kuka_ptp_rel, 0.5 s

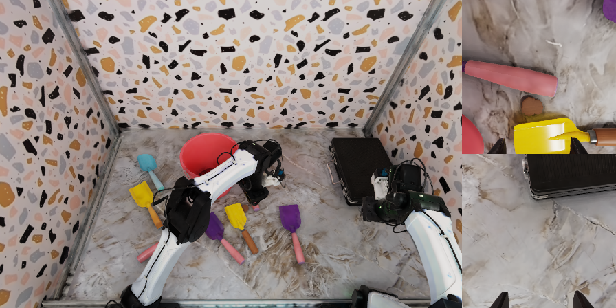R joints -13 65 55 -56 1 -7, 248 -370 162, 41 -11 -91, -14 -99 6, 49. L joints -44 137 126 -78 0 23, 345 -16 87, 4 -2 -100, -91 -41 -3, 45. Camera -132 58 876, 65 0 -76, 0 -100 0

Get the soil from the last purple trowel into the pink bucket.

R: GRIP(49.7)
L: PTP_REL {A1 0.19, A2 1.08, A3 0.24, A4 -0.17, A5 0.25, A6 -1.14}
L: GRIP(45.2)
